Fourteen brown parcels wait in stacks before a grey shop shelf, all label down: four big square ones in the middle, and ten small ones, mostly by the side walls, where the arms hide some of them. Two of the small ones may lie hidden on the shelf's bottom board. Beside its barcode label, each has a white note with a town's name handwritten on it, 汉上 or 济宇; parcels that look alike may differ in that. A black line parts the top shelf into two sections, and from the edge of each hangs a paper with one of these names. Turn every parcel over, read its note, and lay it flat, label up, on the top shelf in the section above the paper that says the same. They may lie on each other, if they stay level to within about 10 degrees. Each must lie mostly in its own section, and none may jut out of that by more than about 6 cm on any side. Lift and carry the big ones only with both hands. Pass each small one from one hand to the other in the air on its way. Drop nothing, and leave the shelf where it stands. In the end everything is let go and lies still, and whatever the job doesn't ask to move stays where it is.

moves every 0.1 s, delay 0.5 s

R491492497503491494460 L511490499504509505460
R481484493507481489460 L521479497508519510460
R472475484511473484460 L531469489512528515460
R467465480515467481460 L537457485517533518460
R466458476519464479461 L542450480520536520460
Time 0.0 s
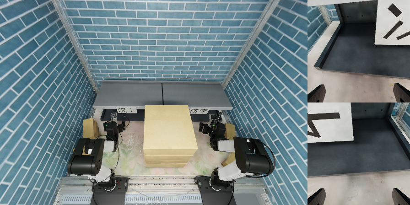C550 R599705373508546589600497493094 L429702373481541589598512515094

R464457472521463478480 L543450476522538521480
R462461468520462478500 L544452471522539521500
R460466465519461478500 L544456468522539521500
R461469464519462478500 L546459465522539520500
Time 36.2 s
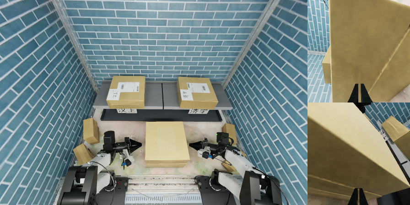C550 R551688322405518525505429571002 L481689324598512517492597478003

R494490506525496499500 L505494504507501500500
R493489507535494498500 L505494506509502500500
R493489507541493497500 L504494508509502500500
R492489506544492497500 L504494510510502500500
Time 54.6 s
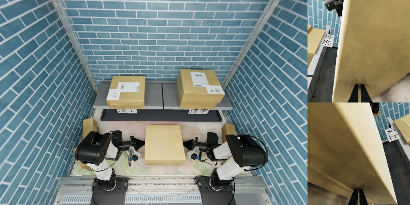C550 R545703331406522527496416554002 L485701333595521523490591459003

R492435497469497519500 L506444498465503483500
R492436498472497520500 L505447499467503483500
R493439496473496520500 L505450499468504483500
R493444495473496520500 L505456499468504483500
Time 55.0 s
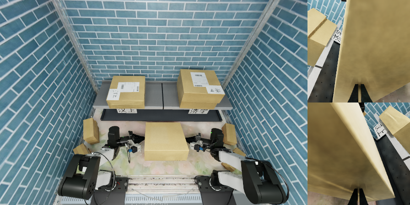C550 R545689333406519530511435575002 L485687334596517524503577436003

R493444496475496519500 L505457500470504484500
R493446497477496519500 L504460501472504484500
R494449497478495519500 L504462502472504484500
R494452496478495519500 L503465502472504485500
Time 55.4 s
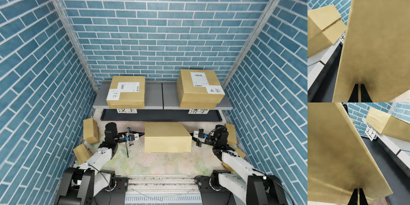C550 R545676334406513531526469591002 L485674335597510523516548413003

R494455495478495519500 L503468502472504485500
R494460494477494518500 L503471502472504486500
R494464494477494517500 L503475502472504486500
R494470494476494517500 L503480502471504486500
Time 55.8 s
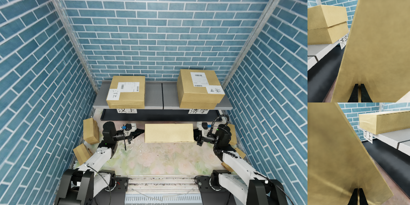C550 R545669336406507533534510594002 L486666335598503521521509403003

R494474494475495517500 L503484502470503487500
R495481495475496515500 L503490502469503488500
R495485496475497514500 L503494503470502489500
R496484497484497511500 L502495504478501491500
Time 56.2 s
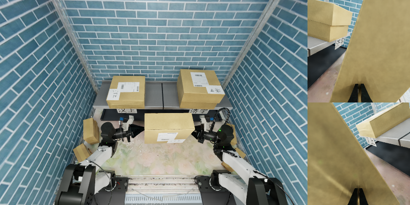C550 R545662337406500534530546583002 L485661336598496520518472406003

R496484497493498508500 L502494504487500494500
R496481496502498505500 L502491503496499496500
R496479495508498503500 L502490503502498497500
R496480496511498501500 L502490503505498498500
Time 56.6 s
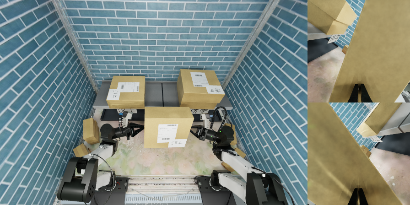C550 R545661338406497534519577560002 L485660336598492520511438422003

R496480496513499501500 L502490503507498498500
R496480496514499501500 L502490502508498499500
R496480496514499500500 L502490502508498499500
R496480495514499500500 L502491502508498499500
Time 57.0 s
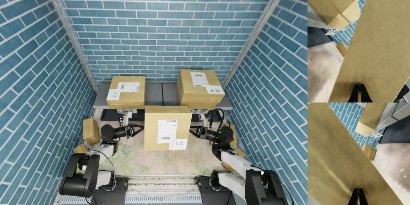C550 R545662339406497535512590542002 L485661337598492520506422438003

R496481495514498500500 L502491502508498499500
R496481495514498500500 L502491502508498499500
R496480495514498500500 L502491502508498499500
R496481495514499500500 L502491502508498499500
